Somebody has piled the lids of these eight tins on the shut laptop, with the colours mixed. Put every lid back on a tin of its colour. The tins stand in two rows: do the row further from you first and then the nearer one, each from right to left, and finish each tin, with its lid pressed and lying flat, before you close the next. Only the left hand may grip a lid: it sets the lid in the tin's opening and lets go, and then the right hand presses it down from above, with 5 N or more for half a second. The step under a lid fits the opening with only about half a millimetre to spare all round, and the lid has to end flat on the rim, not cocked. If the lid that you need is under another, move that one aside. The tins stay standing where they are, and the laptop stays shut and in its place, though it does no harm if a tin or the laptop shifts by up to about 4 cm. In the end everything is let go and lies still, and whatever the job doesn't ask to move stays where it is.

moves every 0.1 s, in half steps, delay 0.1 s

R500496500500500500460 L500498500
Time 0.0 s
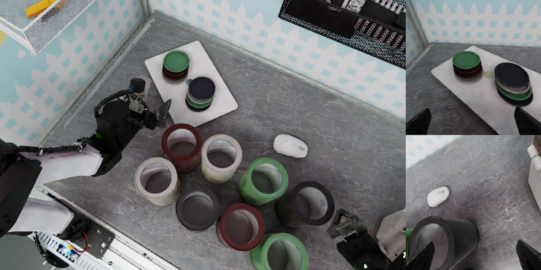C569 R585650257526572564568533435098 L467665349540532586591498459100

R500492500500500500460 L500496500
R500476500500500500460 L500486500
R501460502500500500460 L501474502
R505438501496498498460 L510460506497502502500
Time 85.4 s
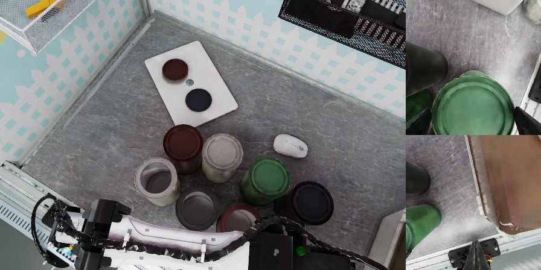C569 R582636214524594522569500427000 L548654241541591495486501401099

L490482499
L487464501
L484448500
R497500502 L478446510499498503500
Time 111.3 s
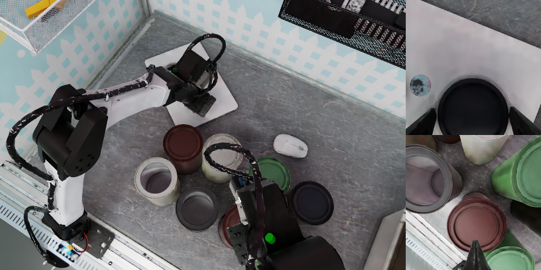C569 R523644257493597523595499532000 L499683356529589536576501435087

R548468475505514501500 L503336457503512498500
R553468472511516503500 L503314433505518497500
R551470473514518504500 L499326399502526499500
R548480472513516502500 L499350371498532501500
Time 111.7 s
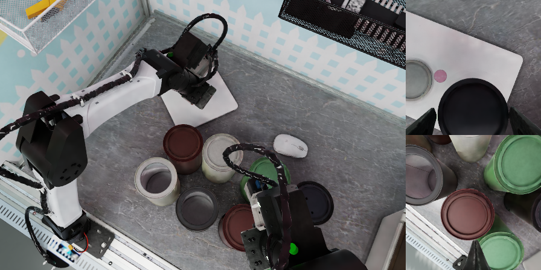C569 R529639254493596526597500526000 L499663353531588536574502433087

R539488480510514501500 L494392346494538506500
R531494486508510502500 L490420335492542507500
R522494494507508500500 L486450328492542507500
R515494498505506501500 L482476325492544507500
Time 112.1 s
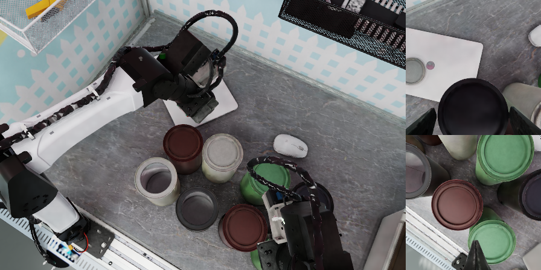C569 R535638251494595529598500520000 L500645331537588530561502421087

R510492501505504501500 L483490327495544507500
R508492502505504501500 L486492332496542505500
R508492502505502501500 L490490335498542504500
R508492502505502501500 L487488339498540504500
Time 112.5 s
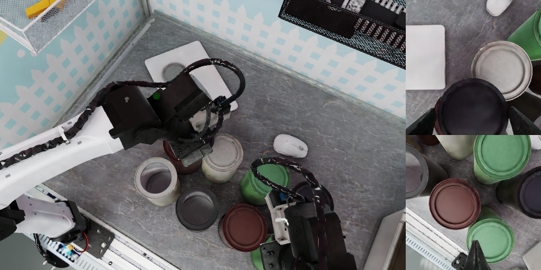C569 R535638251495595529598500519000 L498644304539590519541501409087

R507492500505502501500 L485492347498536504500
R505494501505502501500 L484498357499532505500
R501496502 L481510384500524504500
L482514409500518504500
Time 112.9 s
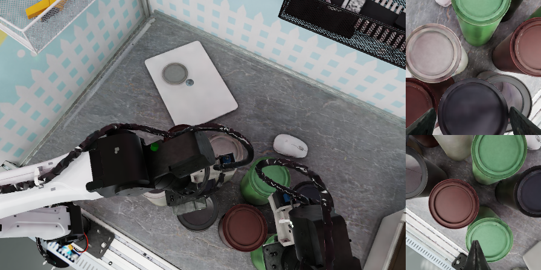C569 R536637250494595531598500518000 L498644278541591508518500402087

R500500504 L484518445501510502500
L492512470
L497506490
L502500496503498494500
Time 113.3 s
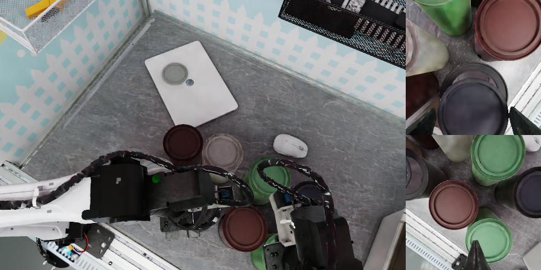C569 R536637251494595532598500518000 L496650268537593504510500401087

L503492498502498492500
L503490498502500492500
L501486497503500494500
L501486497501500495500
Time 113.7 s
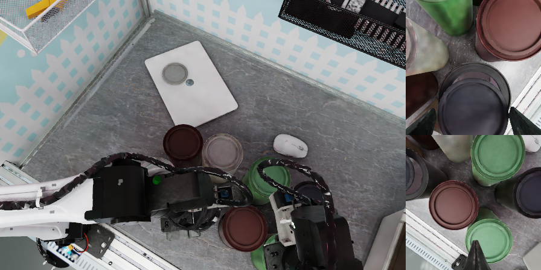C569 R536637251494595532598500518000 L496650268538592504511500401087

L501486497
L501486497
L501488497
L501490497
L502494499
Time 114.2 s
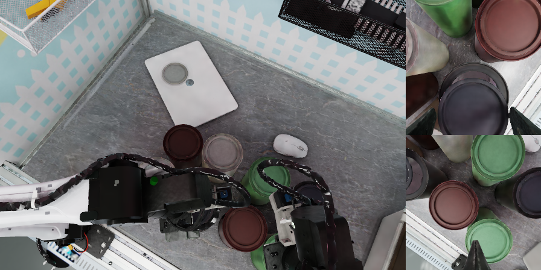C569 R536637251494595532598500518000 L496649268539592504510500401087

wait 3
L503500501
L505502501
L512510500
L515518498
L515526498
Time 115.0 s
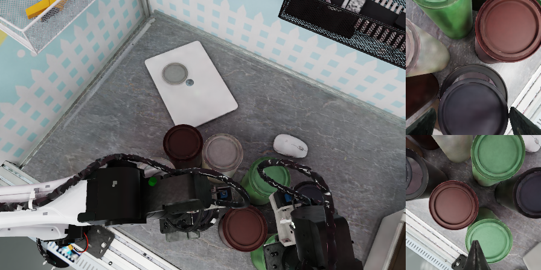C569 R536637251494595532598500518000 L496649268541591505511501401087

L511534498
L504540500
L502540499
L502536499
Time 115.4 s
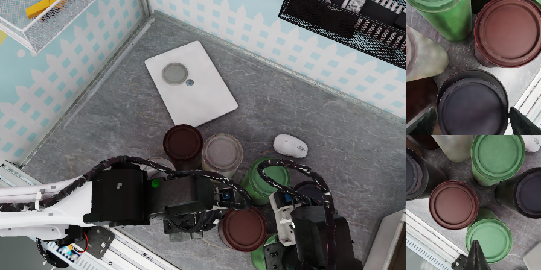C569 R536637251494595532598500518000 L498651268542591505511500401087

L502532499
L503526501
L503524501
L503524501
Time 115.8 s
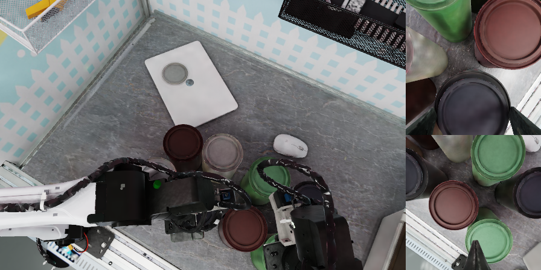C569 R536637251494595532598500518000 L499652268542590505511500401087

L503522501
L503522501
L500520500
L500518500
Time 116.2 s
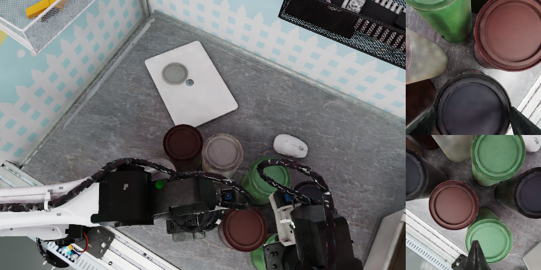C569 R536637251494595532598500518000 L499653268542591505511501401087

L500516500
L503514501499500503514
L504510500501500502512
L503508501501500502508
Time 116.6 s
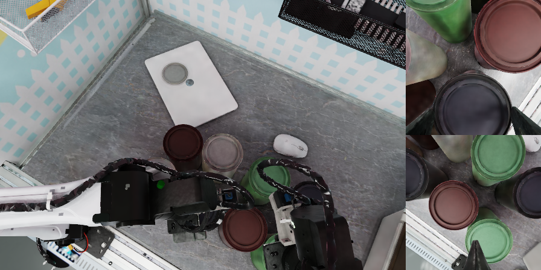C569 R536637251494595532598500518000 L500653268542591505511501401095

L500504500
L500500500
L497494499
L495476499
L490460499
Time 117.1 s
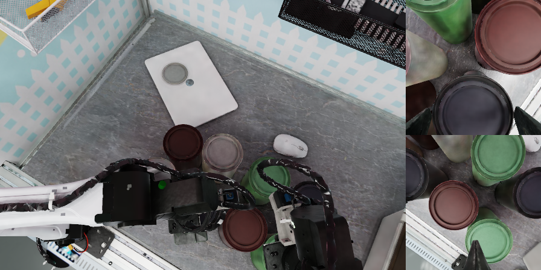C569 R536637251494595532598500518000 L500653268542591505511501401099

L488444503
L482442508499498503500
L474456531499492503500
L470470552500486504500
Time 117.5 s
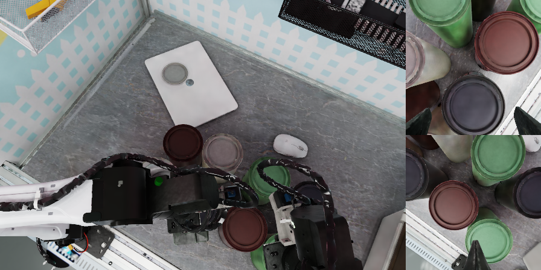C569 R536637251494595532598500518000 L500646268544590506511501401099

R496502500 L464484590499478503500
R492502502499498498500 L465486611498474501500
R469506514499492498500 L466486628499472498500
R450510525496486498500 L470484633500472496500
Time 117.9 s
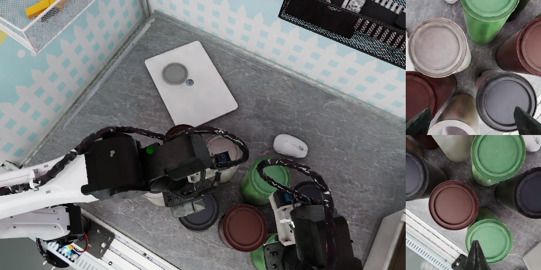C569 R536637251494595531598500518000 L496644285540590513528502404099

R413512541496476498500 L475490637500474496500
R392506558499474498500 L481496638498474497500
R377504567500472500500 L484496641500474496500
R372504570502472499500 L487492641501474495500
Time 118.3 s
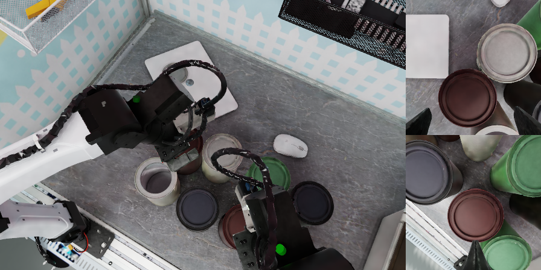C569 R519642257491597522594501535000 L489644312536590523550502413099

R384504563502474499500 L488494643502472492500
R396502556502476499500 L487498646502470492500
R425496539502484499500 L486518647503470494500
R446494527502488499500 L486536644503470494500
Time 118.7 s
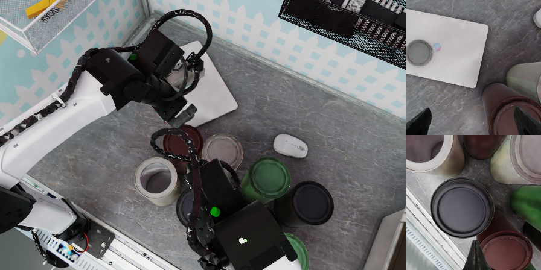C569 R504645265489598519589501546000 L486645333533590530564502423099

R471492510502492499500 L486558640503470494500
R483492503502494499500 L485572638503470494500
R490490499 L488578639505468493500
R490490499 L487580641508468493500
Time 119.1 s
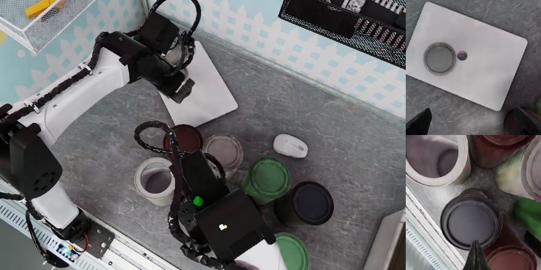C569 R499646268489598519587501549000 L482657354527590534576501435099

R490490499 L489574636509468492500
R490492499 L488572632510470494500
R493492500 L489554605510476494500
R493494500 L493542583509480495500
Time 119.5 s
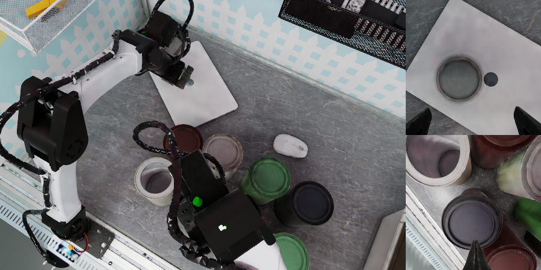C569 R499645268488597519587501550000 L480674376522589539586501449099

L495524551507488496500
L499510535507492496500
L499504522505496497500
L496502516
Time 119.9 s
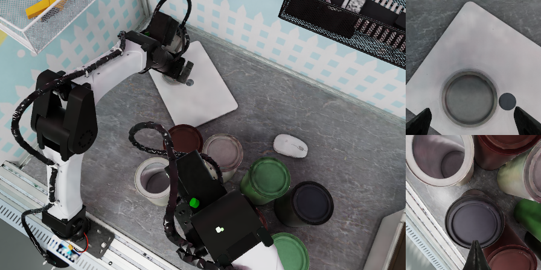C569 R498644268488597519586501551000 L480677380521588542588501453099

L495506512
L494508510
L493508508
L493508508
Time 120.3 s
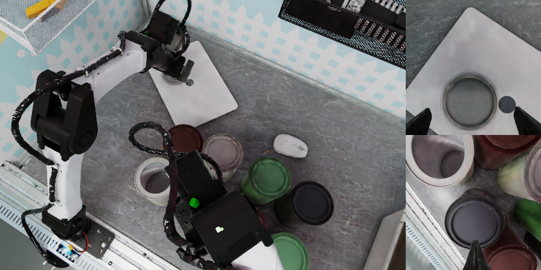C569 R498644268488597519586500551000 L480676381522587543588501453099

L492508507
L496506505
L500500504
L502496503
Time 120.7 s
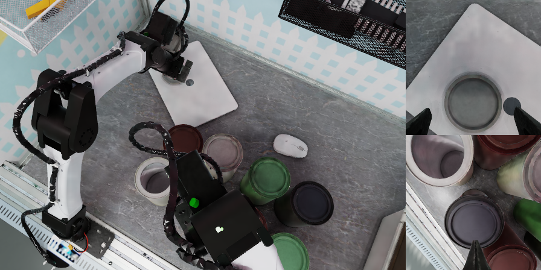C569 R498644268489597519586500551000 L479678382521588543589501454099

L504496502
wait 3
R503510494
R507518484
R510534478500498500500
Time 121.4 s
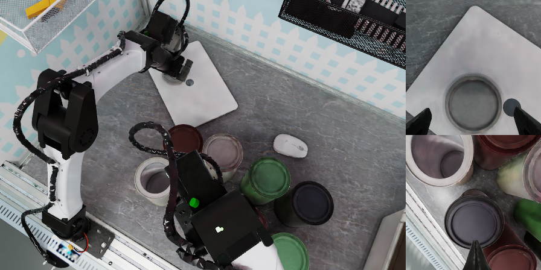C569 R498645268489598519586500551000 L479677382521588543589501454099

R513536474
R508524482506498503500
R502518492509498504500
R501514497508498502500
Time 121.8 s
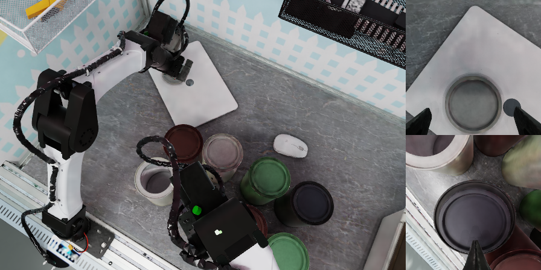C569 R500653263491598515586500551000 L479677382521588543589501454099

R502514496504500502500
R503516494
R503520494497500499500
R498512501500500500500
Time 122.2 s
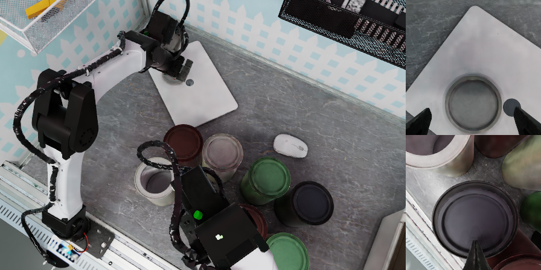C569 R500654263490598517586500551000 L479677382521588543589501454099

R493510511504500502500
R488508519506500503500
R485504525510500506500
R485504525507500505500
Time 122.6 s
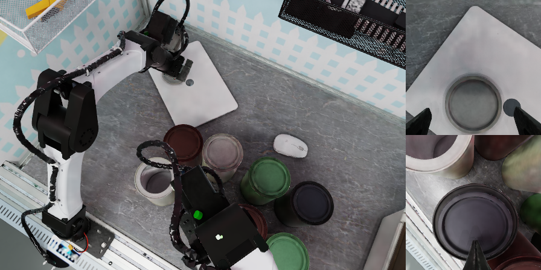C569 R499654265489597519586499551000 L479677382521588543589501454099

R487504521507500505500
R490504515
R493504511
R498512501499500498500
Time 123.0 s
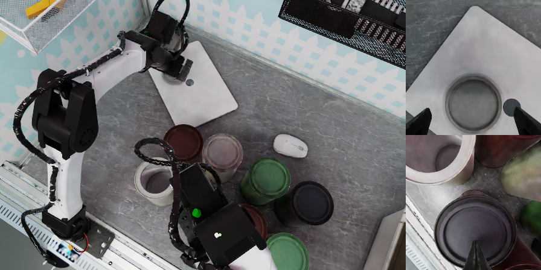C569 R498654267488597522586499551000 L479677382521588543589501454099

R503518494494500497500
R519534468482500489500
R534550443469500483500
R539560436465500479500
R541568430461500476500
R542568432462500478500
R542566432462500478500
R542566432462500478500
R542566432462500478500
R542566432462500478500
R542566432462500478500
R534552443469500483500
R527536454479500487500
R521522465483500491500
R514510473490500494500
R514510473490500494500
R514510473490500494500
R514510473490500494500
R514510473490500494500
R514510473490500494500
R514510476490500494500
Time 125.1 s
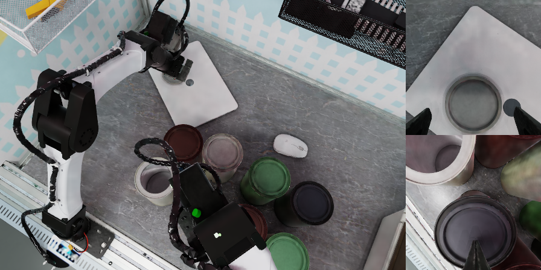C569 R498654266488597521586499551000 L479677382521588543589501454099

R512510481493500495500
R508510486494500497500
R506510490
R503510494
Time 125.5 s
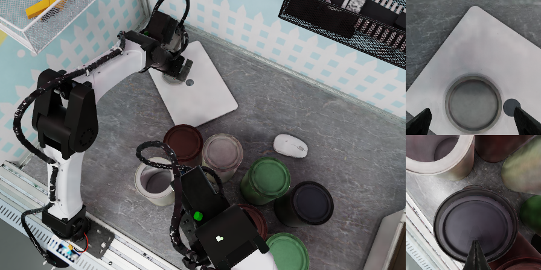C569 R500654264489597520586499551000 L479677382521588543589501454099

R502510496
R502510496
R502510496
R502510496
R502510496
R502510496
R502510496
R502510496
R502510496
R502510496
R500498500500500500500
R498486504503500501500
R498482504 L501502502
R498478504 L502506503
R497460506 L502510503
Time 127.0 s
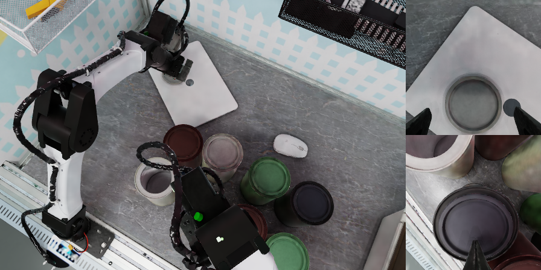C569 R500654263490598518586499552000 L479677382521588543589501454099

R494442513505500504500 L503516501
R490422519511502507500 L501522502
R488406528519502512500 L500524500
R499412519524504514500 L499530498
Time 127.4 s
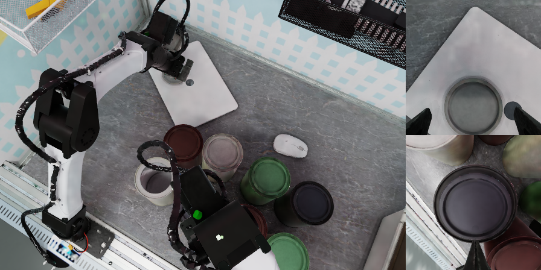C569 R502650260494599511586499552000 L480678383522587544589501454099

R508420509525504515500 L499534494
R521432500529506518500 L495536491
R528434493532508519500 L495536491
R530440496534510519500 L495532491
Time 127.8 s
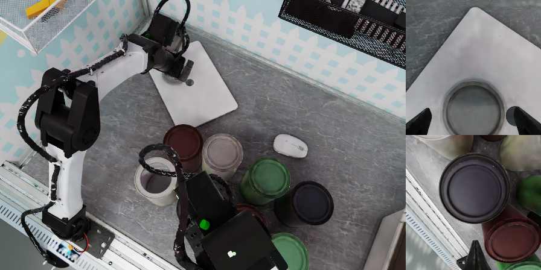C569 R507645254494599512586499551000 L480680384522587545589501454099

R526442508535510521500 L497528490
R514448520534508519500 L495524491
R505452529534508519500 L495524491
R494454538533506518500 L495522491
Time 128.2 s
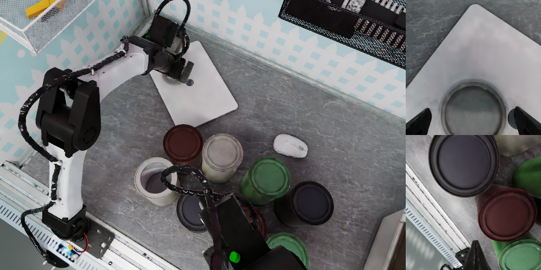C569 R513643248493599515588499548000 L480681384522587545589501454099

R490456543532504519500 L494522490
R486454547531504517500 L494522490
R484454548531504517500 L495518491
R483454547531502517500 L497510495
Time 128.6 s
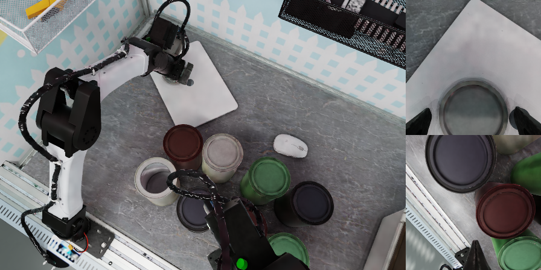C569 R514643247492598516588499547000 L480683383522587544589501454099

R483454547531502517500 L499504498
R483454547531502517500
R483458542529502513500
R484466537523502512500
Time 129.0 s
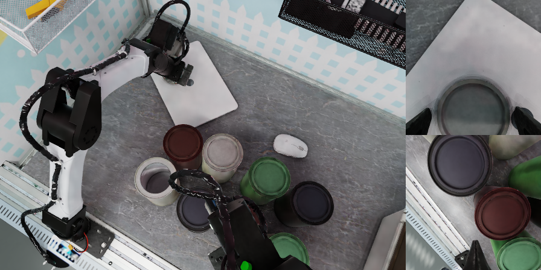C569 R514641249490597521588499547000 L479684383521588543589501454099

R485474530517500509500
R488482523511500507500
R494490513506500503500
R497498506
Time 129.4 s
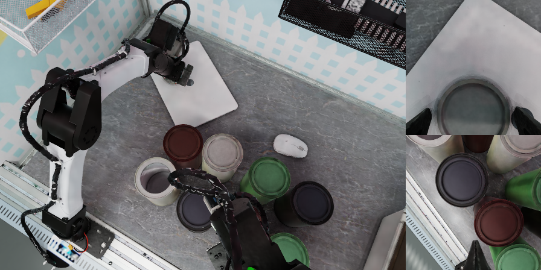C569 R512637253486595528589499546000 L479684383521588543589501454099

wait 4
L502498499
L501498497
L501498497
L501498497
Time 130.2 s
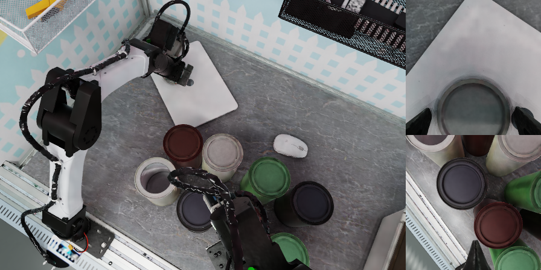C569 R512637253485594530589499546000 L479684383521588543589501454099

L502496499
L502494499
L500494500
L501494502
L501494502
L501494502
L501492502
L501494502
L501494502
L501494502
L501494502
L501494502
L501494502
L501494502
L501494502
L501496502
L501494502
L501494502
L501496502
L501496502
L501496502
L503496501
L504494500
L504494500
L506494499
L506494499
L504494500
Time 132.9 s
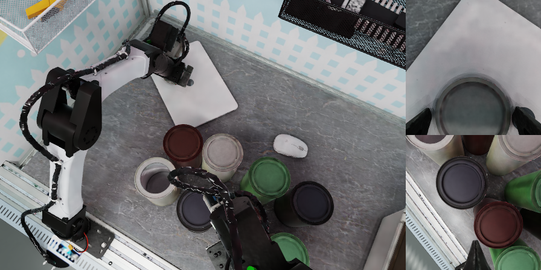C569 R512637253486595529589499546000 L479685382521588543589501454099

L503494501
L503494501
L503494501
L502494499
hold
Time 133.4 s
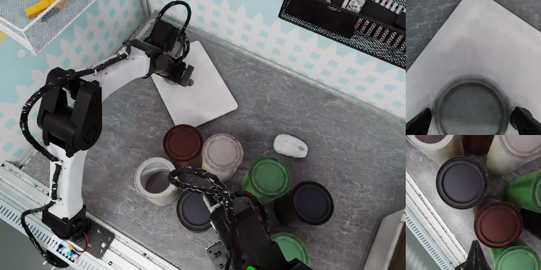C569 R512637253486595529589499546000 L480685382521588543589501454099

hold
hold
hold
hold
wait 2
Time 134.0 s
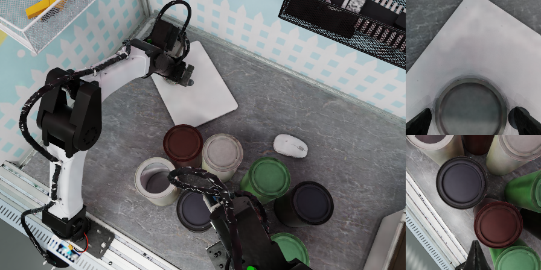C569 R512637253486595529589499546000 L480684382521588543589501454099

hold
L500502500498500501495
L500502500500500500495
L498502501500500500494
L500502500500500500494
L500502500500500500494
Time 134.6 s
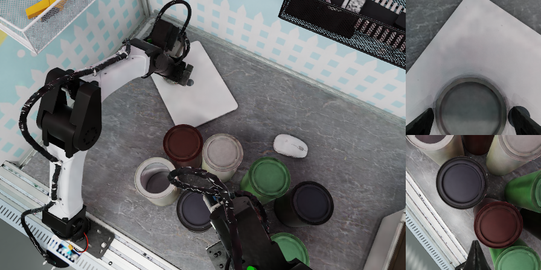C569 R512637253486595529589499546000 L480684382521588543589501454091

L500500500500500500494
L500480500500500500494
L500460500500500500494
L499418491500502500495
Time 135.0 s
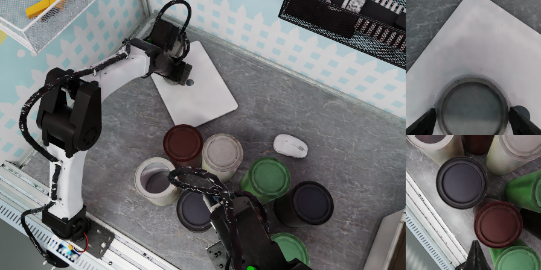C569 R512637253486595529589499546000 L480683382521588543589501454087

L498384480500504500495
L495358452500508500507
L493352428498514501500
L489372393493520504500
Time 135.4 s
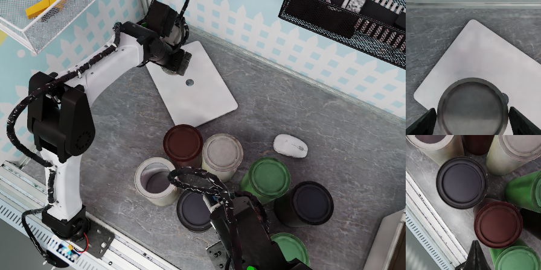C569 R512637253486595529589499546000 L480665380522587545589501454087

L488394375490526506500
L485432354486530508500
L483464339483534507500
L481502328482536508500
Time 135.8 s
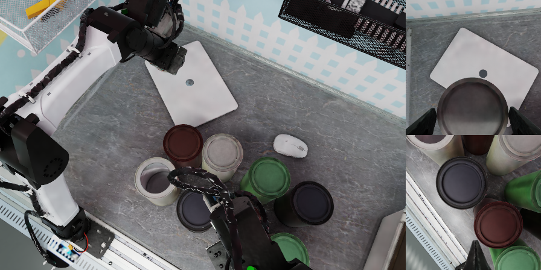C569 R512637253486595529589499546000 L478641359527586544582503444087

L485518331484538509500
L487524334486538508500
L490522339488538507500
L489520342490538506500
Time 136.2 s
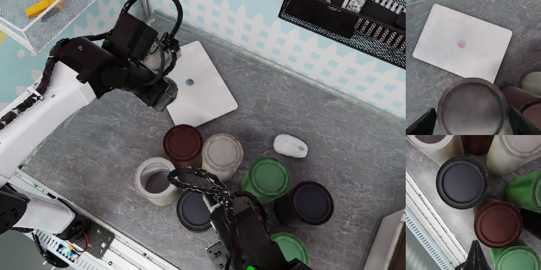C569 R512637253486595529589499546000 L475640332531588535571503430087

L488520340490536506500
L487522341490536506500
L485526342489534509500
L482534358489528509500
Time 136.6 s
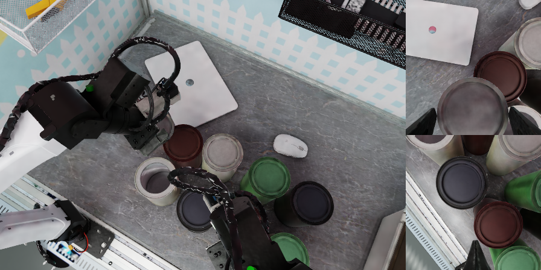C569 R512637253486595529589499546000 L474639307538588528555503417087

L480542370488524511500
L481548403491514512500
L484552428491508512500
L488550463493502511500
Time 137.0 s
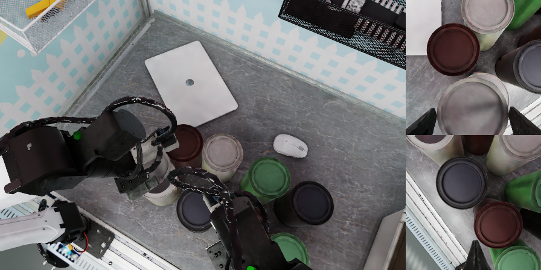C569 R512637253486595529589499546000 L473642289541589520543501410087

L490548483494498510500
L495540496496496509500
L498532501497496506500
L504522502
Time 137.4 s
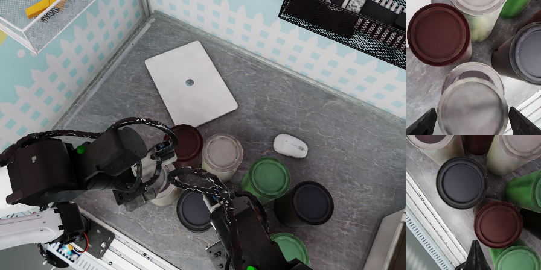C569 R512637253486595529589499546000 L471647285538591519543501410087

L504520502
L504518502
L503520501
L501520502
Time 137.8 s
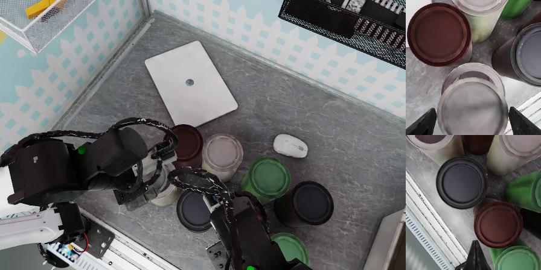C569 R512637253486595529589499546000 L471647285538591519543501410087

L501516502
L503512501
L503506501
L500504500
